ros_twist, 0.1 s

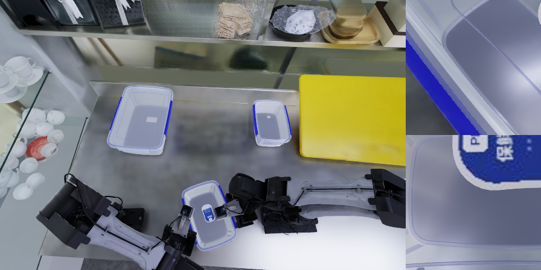R 4 -96 30, -19 47 -86, 96 29 -5, 70. L -32 58 37, 54 -26 -80, -38 -92 4, 0. Camera -120 13 837, 49 -2 -87, -3 -100 1

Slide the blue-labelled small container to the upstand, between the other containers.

right_twist: {linear: {x: 0.128, y: -0.018, z: -0.005}, angular: {x: 0.01, y: 0.04, z: -0.19}}
right_gripper: {position: 0.070}
left_twist: {linear: {x: 0.148, y: -0.010, z: 0.001}, angular: {x: -0.03, y: 0.04, z: -0.17}}
left_gripper: {position: 0.000}
